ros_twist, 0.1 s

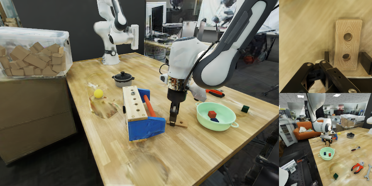R 506 184 14, 0 1 -100, -55 84 1, 59. Camera 217 594 426, 69 -53 -49, -61 -79 -1

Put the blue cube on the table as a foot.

twist: {linear: {x: -0.018, y: -0.009, z: 0.151}, angular: {x: 0.00, y: 0.00, z: 0.00}}
gripper: {position: 0.058}
